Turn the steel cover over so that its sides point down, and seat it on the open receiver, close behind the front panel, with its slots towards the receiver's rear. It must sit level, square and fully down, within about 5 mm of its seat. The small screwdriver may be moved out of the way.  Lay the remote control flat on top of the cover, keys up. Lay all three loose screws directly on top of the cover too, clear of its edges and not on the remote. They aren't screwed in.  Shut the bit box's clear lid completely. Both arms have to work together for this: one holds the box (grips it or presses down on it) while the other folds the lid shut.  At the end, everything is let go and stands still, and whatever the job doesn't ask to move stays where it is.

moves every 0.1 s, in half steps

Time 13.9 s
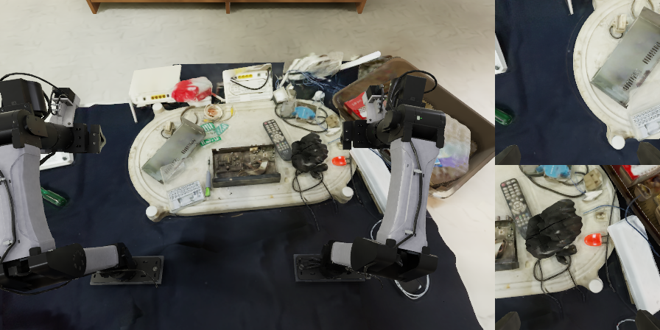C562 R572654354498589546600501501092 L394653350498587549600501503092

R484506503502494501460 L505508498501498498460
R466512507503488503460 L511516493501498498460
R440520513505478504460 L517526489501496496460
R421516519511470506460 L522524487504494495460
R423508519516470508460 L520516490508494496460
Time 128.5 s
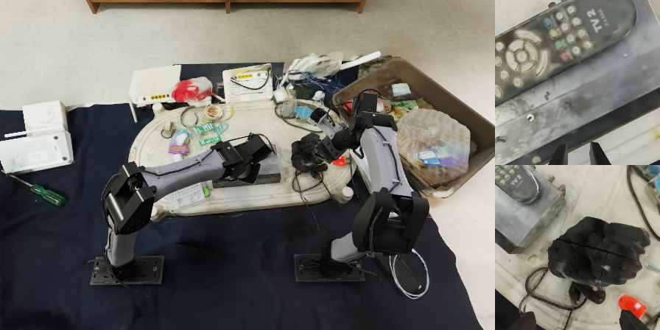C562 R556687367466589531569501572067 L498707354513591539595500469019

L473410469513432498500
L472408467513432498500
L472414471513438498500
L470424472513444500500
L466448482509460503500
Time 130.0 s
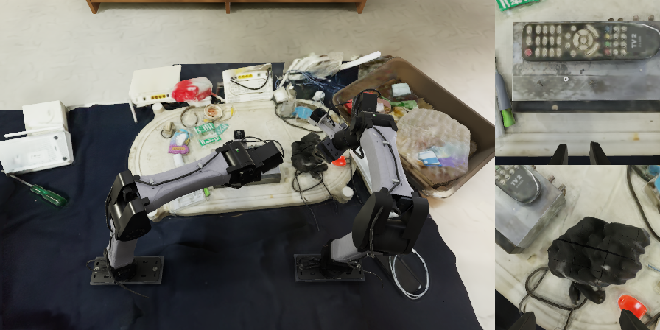C562 R556687367466589531569501572067 L494693349495588547599500511019

hold
hold
hold
hold
hold
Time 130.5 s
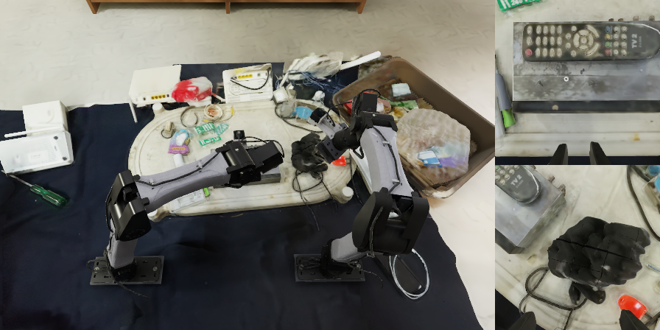C562 R556687367466589531569501572067 L494693349495588547599500511019

hold
hold
hold
hold
hold
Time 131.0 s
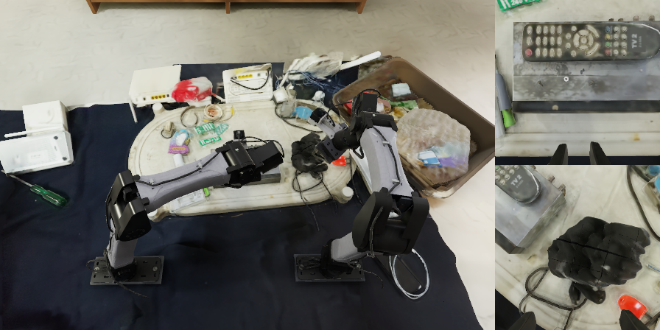C562 R556687367466589531569501572067 L494693349495588547599500511019

hold
hold
hold
hold
hold
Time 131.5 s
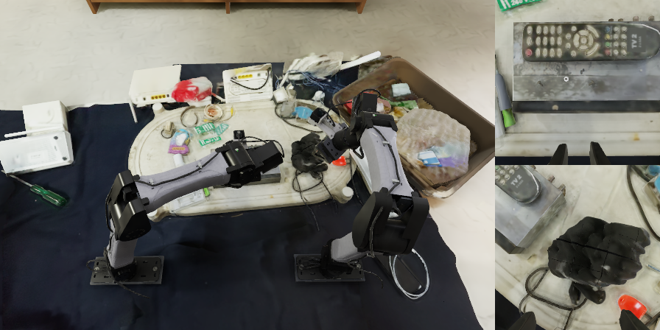C562 R556687367466589531569501572067 L494693349495588548599500511019

done
